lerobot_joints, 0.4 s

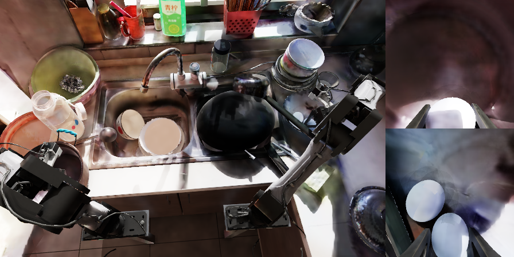R joints -48 139 117 -84 -20 -63, 314 -492 31, 9 43 -90, 22 -89 -41, 51. L joints 59 84 50 -54 10 65, 140 418 52, 15 -8 -99, -11 -99 6, 52. Camera -109 -16 859, 46 -3 -89, -6 -100 0
{"right_j1.pos": -48.3, "right_j2.pos": 138.9, "right_j3.pos": 116.9, "right_j4.pos": -83.8, "right_j5.pos": -19.9, "right_j6.pos": -63.2, "right_grip.pos": 55, "left_j1.pos": 58.7, "left_j2.pos": 84.4, "left_j3.pos": 50.2, "left_j4.pos": -54.4, "left_j5.pos": 10.1, "left_j6.pos": 64.8, "left_grip.pos": 56}

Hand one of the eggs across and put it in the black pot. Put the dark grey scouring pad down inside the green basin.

{"right_j1.pos": -48.0, "right_j2.pos": 138.9, "right_j3.pos": 117.6, "right_j4.pos": -83.8, "right_j5.pos": -19.7, "right_j6.pos": -62.0, "right_grip.pos": 54, "left_j1.pos": 58.5, "left_j2.pos": 86.1, "left_j3.pos": 46.5, "left_j4.pos": -45.4, "left_j5.pos": 9.9, "left_j6.pos": 63.8, "left_grip.pos": 48}
